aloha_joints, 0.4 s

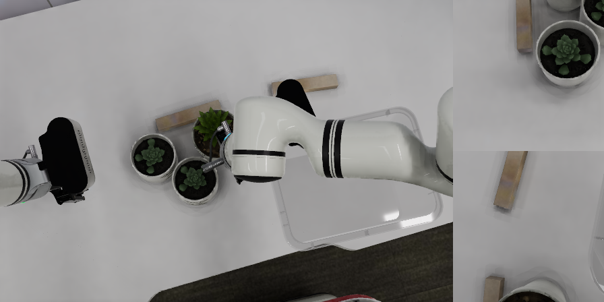R joints 66 111 -146 -61 51 65 152, 352 -30 93, 21 4 -98, -95 -21 -21, 15. L joints -38 -86 129 70 -64 -53 58, 386 223 96, 23 -20 -95, -97 -7 -22, 58. Camera 152 25 986, 23 -6 -97, -23 -97 0
[-0.663, -1.498, 2.249, 1.227, -1.118, -0.929, 1.013, 0.90, 1.149, 1.934, -2.540, -1.067, 0.885, 1.130, 2.645, 0.24]

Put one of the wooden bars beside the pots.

[-0.663, -1.498, 2.249, 1.227, -1.118, -0.929, 1.013, 0.88, 1.165, 1.874, -2.523, -1.186, 0.905, 1.202, 2.689, 0.60]
